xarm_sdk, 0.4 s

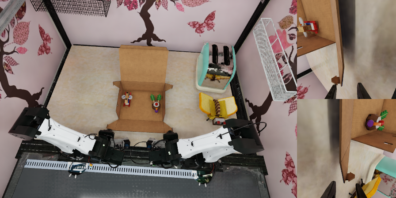R 101 -139 74, 74 1 -67, 66 16 73, 28. L 94 162 66, 72 1 -70, -69 10 -71, 28. Camera -184 -35 915, 50 1 -87, 6 -100 2
right.set_servo_cartesian([100.6, -139.1, 73.6, 132.5, 6.4, 96.7])
right.set_gripper_position(259)
left.set_servo_cartesian([93.7, 162.0, 66.2, -134.3, 4.7, -93.6])
left.set_gripper_position(265)

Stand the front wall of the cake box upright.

right.set_servo_cartesian([100.6, -139.2, 73.4, 132.6, 6.5, 96.6])
right.set_gripper_position(262)
left.set_servo_cartesian([96.6, 163.6, 71.5, -132.4, 4.6, -93.5])
left.set_gripper_position(259)
